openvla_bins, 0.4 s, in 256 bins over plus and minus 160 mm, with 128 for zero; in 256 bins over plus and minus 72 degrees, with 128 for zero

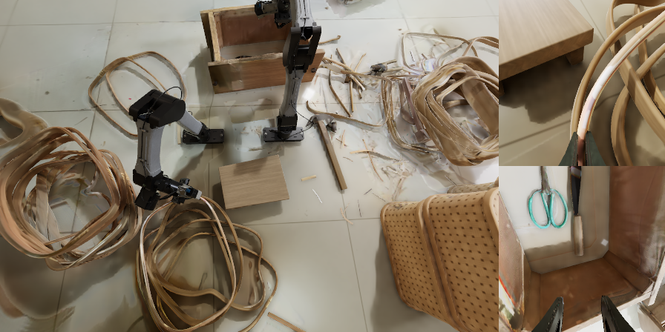R 131 -629 847, -5 -4 100, -6 -100 -5, 37. L -214 131 812, 71 42 57, -29 91 -31, 8. Camera 898, 2 -28 -96

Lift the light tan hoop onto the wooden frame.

128 128 128 128 128 128 103 128 128 128 128 128 128 0
